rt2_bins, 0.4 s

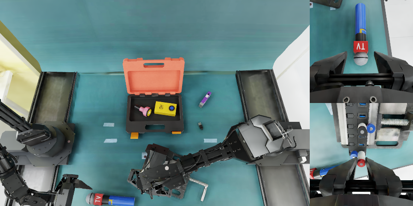R -170 17 101, 0 -4 -100, -33 -94 4, 16. L -219 256 79, -5 -64 -77, -100 8 0, 60. Camera -202 -7 873, 42 1 -91, 0 -100 -2

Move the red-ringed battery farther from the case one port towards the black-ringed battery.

0 128 127 143 124 127 128 255 128 128 128 128 128 128 50
